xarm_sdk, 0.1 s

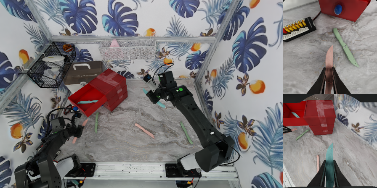R 345 -107 295, 52 51 -69, 73 -68 5, 18. L 246 339 56, 62 -16 -76, -28 -96 -2, 17. Camera -120 -64 872, 63 0 -78, 0 -100 0
right.set_servo_cartesian([344.7, -106.7, 295.1, 175.6, -46.4, 50.4])
right.set_gripper_position(166)
left.set_servo_cartesian([246.0, 339.3, 56.2, -178.2, -40.1, -17.4])
left.set_gripper_position(160)

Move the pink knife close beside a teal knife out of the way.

right.set_servo_cartesian([329.9, -117.9, 278.2, 180.4, -40.6, 47.6])
right.set_gripper_position(0)
left.set_servo_cartesian([228.4, 337.7, 28.2, -179.9, -35.3, -15.4])
left.set_gripper_position(0)
